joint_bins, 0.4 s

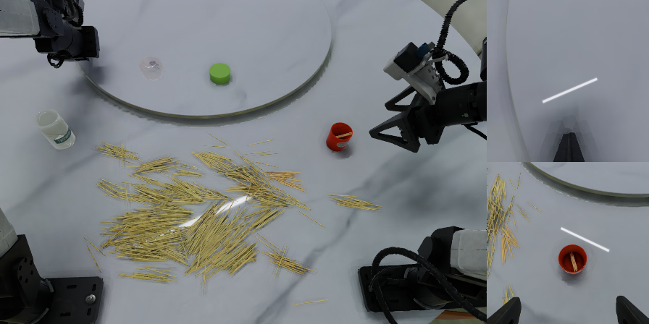R joints -19 75 47 -48 -43 -65, 266 -278 129, 38 59 -71, 80 -60 -7, 80. L joints 3 126 87 -12 1 1, 556 335 46, 63 2 -77, 3 -100 0, 0. Camera -86 2 561, 53 -4 -85, -4 -100 3

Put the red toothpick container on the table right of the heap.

127 128 127 128 127 127 218 128 133 125 137 128 128 0
